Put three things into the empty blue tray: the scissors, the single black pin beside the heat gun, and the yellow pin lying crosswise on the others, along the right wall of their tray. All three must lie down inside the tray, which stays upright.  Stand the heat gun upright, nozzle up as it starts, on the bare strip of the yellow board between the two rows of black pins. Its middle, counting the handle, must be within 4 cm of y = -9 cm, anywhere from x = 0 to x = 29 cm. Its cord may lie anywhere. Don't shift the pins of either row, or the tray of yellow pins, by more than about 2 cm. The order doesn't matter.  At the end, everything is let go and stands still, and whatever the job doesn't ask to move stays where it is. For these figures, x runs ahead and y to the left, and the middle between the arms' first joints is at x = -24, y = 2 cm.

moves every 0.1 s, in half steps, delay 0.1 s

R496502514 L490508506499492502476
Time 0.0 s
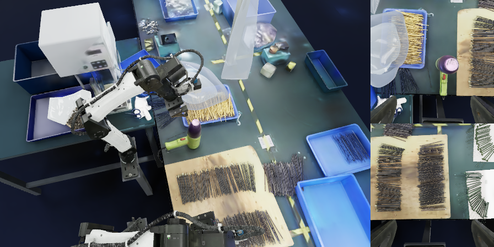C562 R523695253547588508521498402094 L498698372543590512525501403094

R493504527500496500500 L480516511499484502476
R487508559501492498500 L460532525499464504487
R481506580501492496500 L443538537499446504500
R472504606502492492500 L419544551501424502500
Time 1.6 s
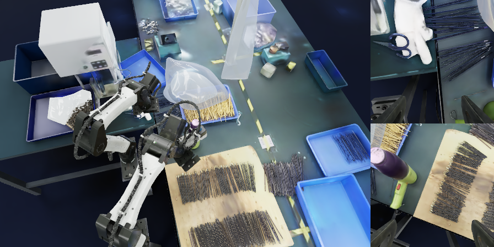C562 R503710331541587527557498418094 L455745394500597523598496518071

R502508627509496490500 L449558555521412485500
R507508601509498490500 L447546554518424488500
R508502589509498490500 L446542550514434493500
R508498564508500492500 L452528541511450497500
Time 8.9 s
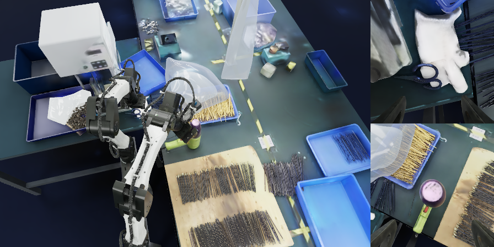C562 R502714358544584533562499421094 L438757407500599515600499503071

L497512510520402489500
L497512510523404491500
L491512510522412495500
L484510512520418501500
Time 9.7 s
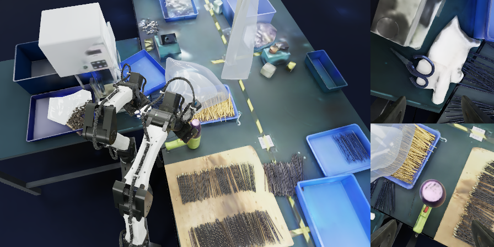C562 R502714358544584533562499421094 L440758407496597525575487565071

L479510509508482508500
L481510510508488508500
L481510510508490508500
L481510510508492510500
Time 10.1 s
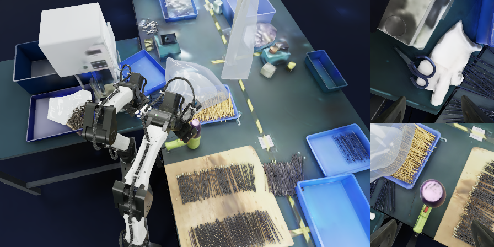C562 R502714358544584533562499421094 L440758407494597525571486570071

L483508508506492508500
L488504507505496505500
L493502504
L496502501
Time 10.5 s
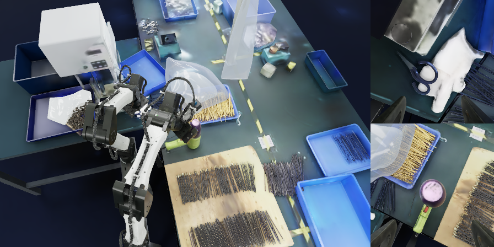C562 R502714358544584533562499421094 L438759408490595528569486571071

hold
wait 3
L501500498496510501500
L501500498494518500500
L501500498489540501500
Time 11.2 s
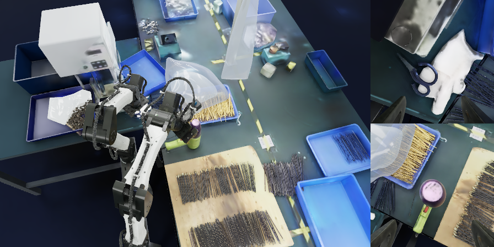C562 R502714358544584533562499421094 L438759408489595529570487570071

L501502498485558502500
L504502499479574501500
L509500498477586502500
L513498499474592504500
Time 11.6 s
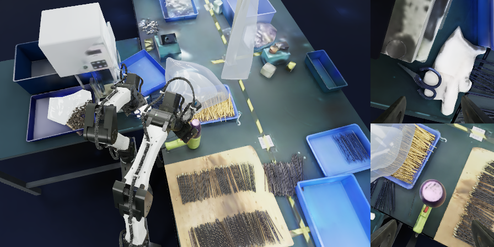C562 R502714358544584533562499421094 L436759409492596527584492554071

L514498495474596506500
L512500493473596508500
L511502490475596508500
L509502488477596510500
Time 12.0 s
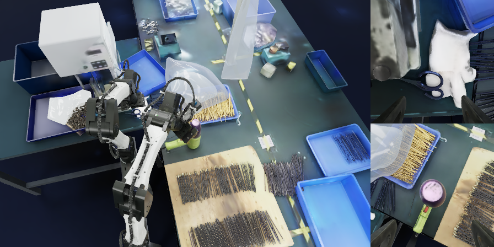C562 R502714358544584533562499421094 L435759410495598521599501515071

L509500488479596511500
L507500489480596511500
L506500493482596514500
L504500493483596516500
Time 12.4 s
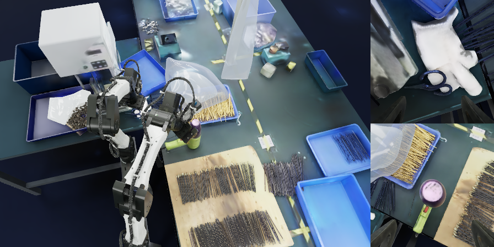C562 R502714358544584533562499421094 L435759409495598517595509472071

L502500492485594517500
L500500494487586517500
L502500494490578516500
L503500495491564512500
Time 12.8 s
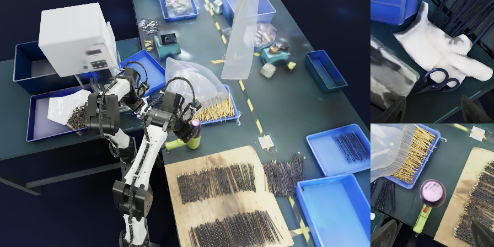C562 R502714358544584533562499421094 L434759409494598516576515436071

L505500495491550510500
L506500493492534506500
L508500494493522502500
L508500494494514500500
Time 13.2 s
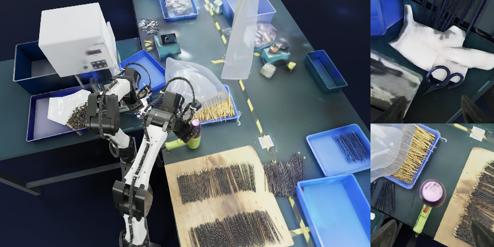C562 R502714358544584533562499421094 L434759409492598517560518422071

L508500494494512498500
L508500494494510498500
L510500494494508498500
L508500494494506498500
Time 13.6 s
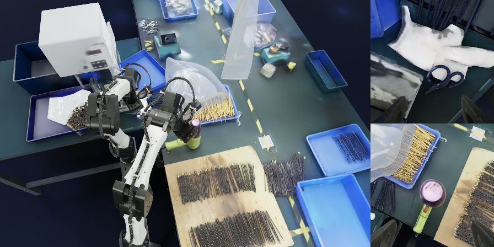C562 R502714358544584533562499421094 L434759409492598517557518420071

L508500494494504498500
L503500495
hold
hold
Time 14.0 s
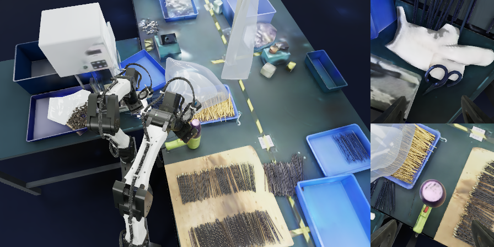C562 R502714358544584533562499421094 L434759408492598515555517418071

hold
hold
hold
hold
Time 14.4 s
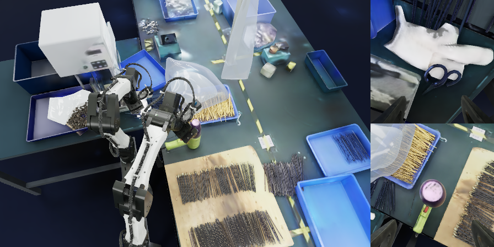C562 R502714358544584533562499421094 L434759408491599514555517418071

hold
L504500501501490496494
L504500501500480494494
L504502501499458487500
L504502499498440483500
L505502497499424479500
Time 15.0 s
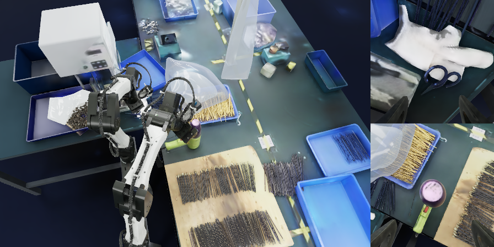C562 R502714358544584533562499421094 L435759409492599513562515423065

L503502495500414477500
L502502494502406476500
L501502496504402476500
L501504496508402477500
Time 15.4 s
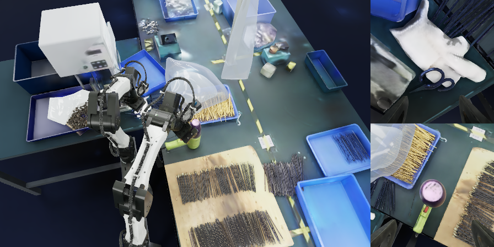C562 R502714358544584533562499421094 L436759409496599512586509450065

L501504496510402478500
L499504496514402479500
L500500500520402480500
L498496506525402482500
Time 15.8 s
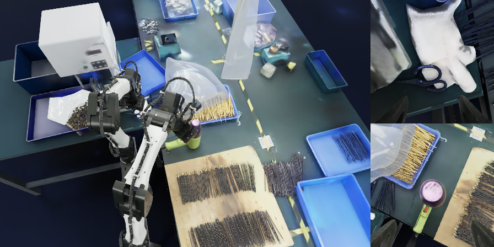C562 R502714358544584533562499421094 L437760407499599510600502491065

L499496512527402484500
L498498514528404487500
L498498516530404489500
L494498515530414495500
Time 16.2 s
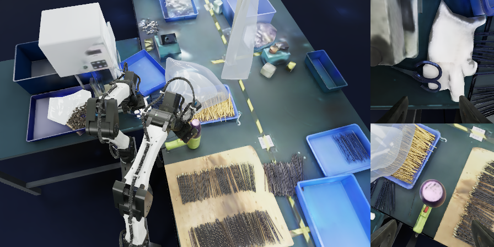C562 R502714358544584533562499421094 L437761406499599516594495533065

L488494515529420499500
L485494517527434501500
L483494516524446502500
L483494516520462503500
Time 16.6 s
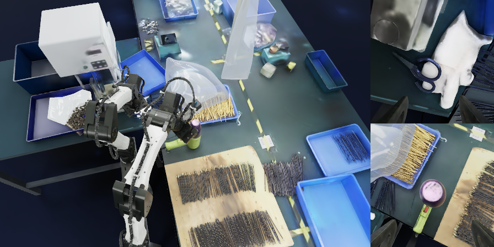C562 R502714358544584533562499421094 L438761406495597522579491561065

L484494514517474505500
L484494514515484504500
L486494513515488506500
L487494511515490506500
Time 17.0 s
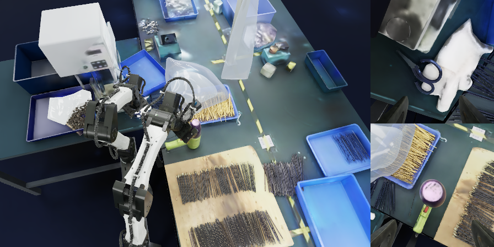C562 R502714358544584533562499421094 L438761406493597523573490568065

L487494511515490506500
L489494510511492505500
L491496510508496502500
L496500507
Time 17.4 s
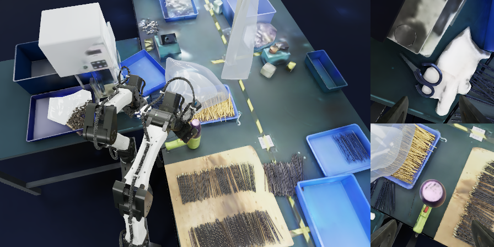C562 R502714358544584533562499421094 L437760407490596527570488570065

L498502501
hold
hold
hold
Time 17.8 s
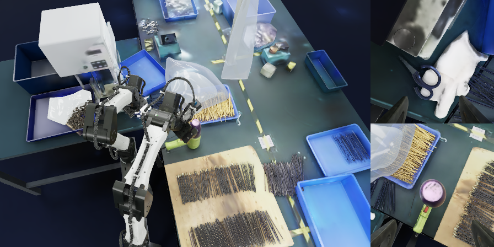C562 R502714358544584533562499421094 L436760408489595529570487570065

hold
R501506502 L501512498494500500500
R503514503 L503524497487498501500
R508528508 L503536497481496503500
R511544513 L503548497474494504500
R520560518 L501538502481494503500
R527566524 L504522509487496501500
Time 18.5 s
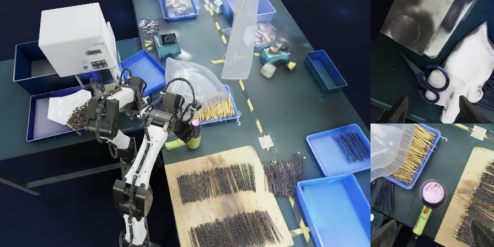C562 R503717358544584533562499421094 L436766406487597519569495572065

R532568529 L505506514
R538574528 L505500514
R540568523 L505498514
R538562520 L503500511
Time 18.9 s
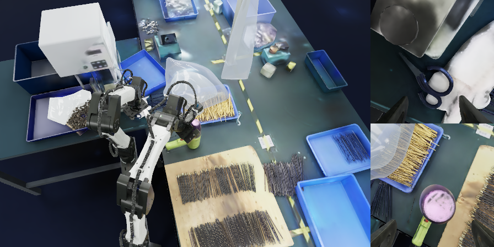C562 R505725362543584533562499421094 L436768406487598516568497573065

R532552519 L503500511
R529548516 L504500509
R524544510 L504508507494498500500
R523542506 L502516501491498502500
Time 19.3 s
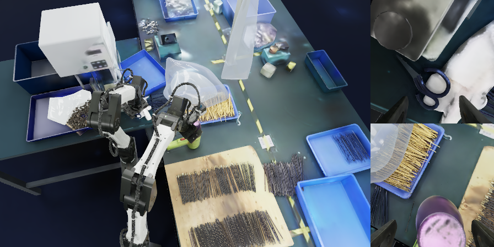C562 R508730365544583534562500421094 L436768408487598516568497573065

R518536503 L501528496487498503500
R516532500 L502532494483498502500
R513530497 L501522498489498501500
R514530495 L502510501
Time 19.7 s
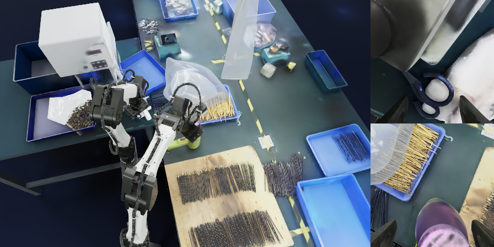C562 R509731366544583535562500421094 L436772407486599509567503574065

R514530495 L502510499
R514530495 L502510499
R511526497 L502510499
R507516498 L502510499
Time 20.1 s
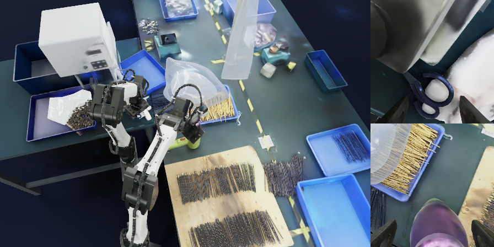C562 R510734365544584533562499421094 L436772407486599508567504574065

R502506501 L502510499
L502508499
L502510499
L502510501
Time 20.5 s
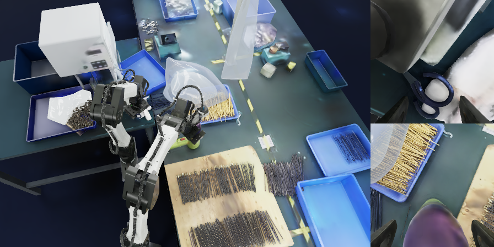C562 R511735365543584533562499422094 L436772407486599508567504574065

L502508501
L502508501
R499498498500500500460 L500504500498500501460
R499498498500500500460 L500500500498500501460
R499498498500500500460 L497500495496500501460
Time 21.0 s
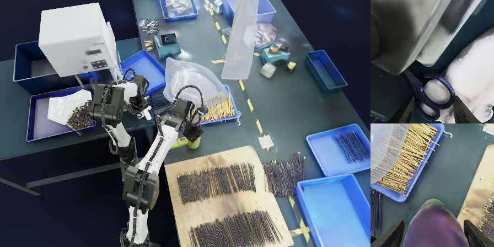C562 R511735365543584533562499422066 L437772408486599509567502574049

R498496499500500500460 L498500493496500501460
R498496499500500500460 L498500493496500501460
R498496499500500500460 L498500493
R498486499 L497486489
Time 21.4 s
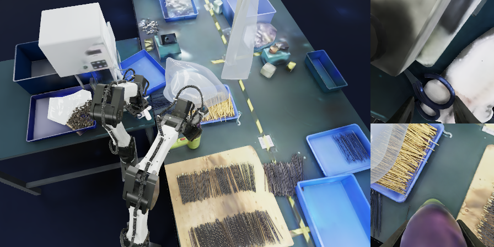C562 R511735365543584533562498422057 L437772409486599509567502574049

R498476499 L497472487
R498454499 L497452479
R498428499 L495436472
R498420499 L495436470
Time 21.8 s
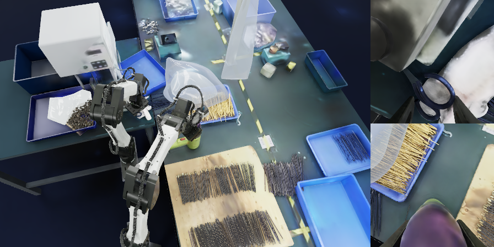C562 R511735365543585531562498422057 L437769409486599509567503574049

R501410504507500496490 L496446468
R506418510512502493490 L496470468493500502490
R507430512514502493490 L495484470493500502490
R507442512512502493490 L496488476
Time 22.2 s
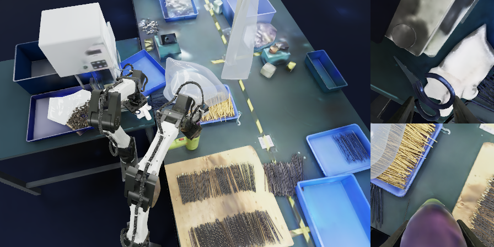C562 R510731364541587528563496422057 L437762408486599510567502574049

R507446514512502493490 L498488483
R508444517514502493490 L498488483
R510440519517502492490 L498488485
R510444519517502492490 L497490487
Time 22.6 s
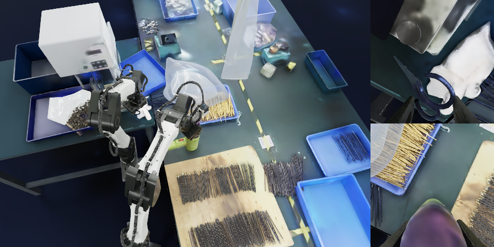C562 R510730363540587527563496422057 L436761406486599509567503574049

R507458512512502493490 L499496489
R504472507510502494490 L500500494
R503478503507500496490 L499502496
R503480503505500495490
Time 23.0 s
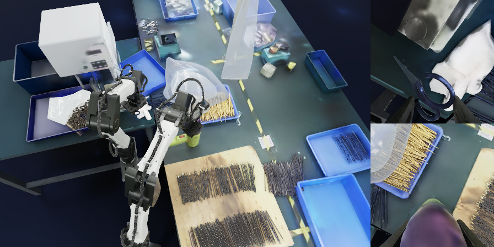C562 R510727365542586531563497422057 L436760405485599508567504574049

R503480503505500495490
R503480503505502495490
R507480489505502495490 L510496503498508499490
R510480478505502495490 L521492506499516498490
R518480447505502497490 L545478516497532495490
R527484418 L565466527498548493490
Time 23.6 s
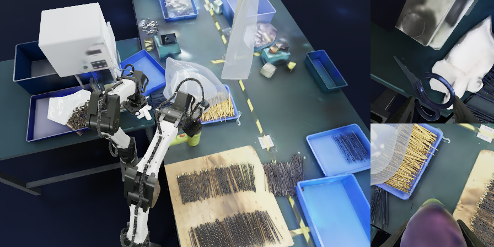C562 R511725364543585532562498422057 L438760405485599508569504572049

R540490384 L582460550496568491490
R546492369 L592466559488582491490
R544498363501498502490 L583480586482588491490
R539502365501494502490 L572486603479590493490
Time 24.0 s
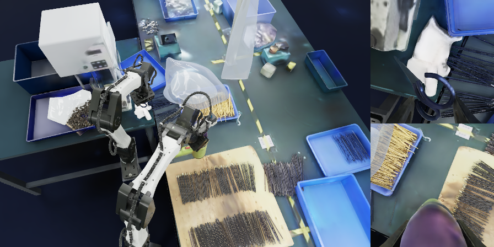C562 R518722345545584530558498419057 L449752414490599514587502548049

R536506369501492502490 L542498625483570494490
R535512373501490502490 L519506633487552495490
R535514375501488502490 L493514637491526496490
R535516375501486502490 L476520639495510495490
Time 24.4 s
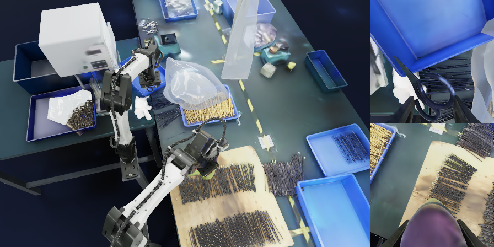C562 R525720320547584528554497416057 L456749436494599513598503520049

R533516380501484502490 L468536632497500495490
R532516386503484503490 L465550625497494495490
R524528407503482503490 L464578592497492495490
R520540423503480505490 L466600561495490495490
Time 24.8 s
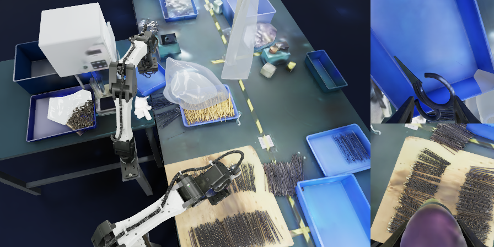C562 R533720296549583525551496414057 L451751459493599515597503523049

R509558457505478505490 L472602530495492495490
R506568483507478504490 L477598523502494494490
R500562508508480502490 L485590519503494495490
R499548520510482501490 L487582517503494495490
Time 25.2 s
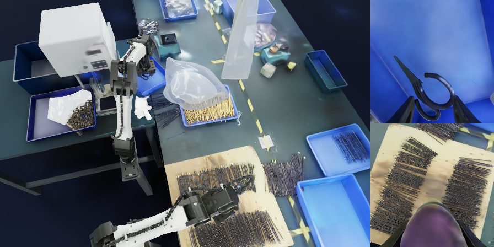C562 R535727284546585524552496415057 L446761461492599511596505527049

R502534523511486497490 L490566524507494496490
R505530522511488497490 L488564522505494495490
R503524519511490499490 L489556518503494495490
R503516519511490499490 L489548518503496495490
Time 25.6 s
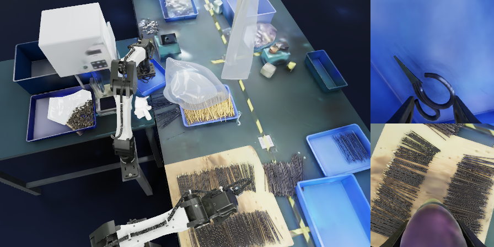C562 R535732284545585525555496416057 L445766461492599513596504528049

R503512519511490499490 L492544516501496496490
R503512519511490499490 L493544513
R501512519511490499490 L495542511
R501512519511490499490 L493542511
